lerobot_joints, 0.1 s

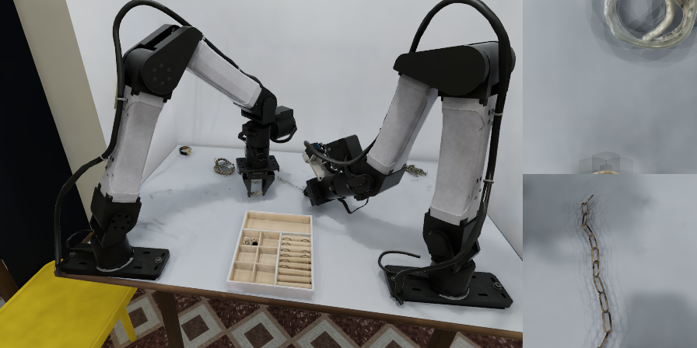R joints 41 100 21 43 3 3, 287 -76 14, 65 49 -58, 60 -80 -1, 3. L joints -44 116 78 -53 -3 -62, 268 61 18, 5 3 -100, 31 -95 -2, 33. Camera -425 -21 467, 87 9 -49, 10 -100 0
{"right_j1.pos": 40.7, "right_j2.pos": 99.8, "right_j3.pos": 21.3, "right_j4.pos": 42.7, "right_j5.pos": 3.3, "right_j6.pos": 2.7, "right_grip.pos": 3, "left_j1.pos": -44.3, "left_j2.pos": 115.6, "left_j3.pos": 78.2, "left_j4.pos": -52.6, "left_j5.pos": -2.8, "left_j6.pos": -62.3, "left_grip.pos": 36}

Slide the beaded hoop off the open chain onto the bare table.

{"right_j1.pos": 41.0, "right_j2.pos": 99.8, "right_j3.pos": 21.3, "right_j4.pos": 42.5, "right_j5.pos": 3.1, "right_j6.pos": 2.8, "right_grip.pos": 0, "left_j1.pos": -44.3, "left_j2.pos": 115.6, "left_j3.pos": 78.2, "left_j4.pos": -52.6, "left_j5.pos": -2.8, "left_j6.pos": -62.3, "left_grip.pos": 31}
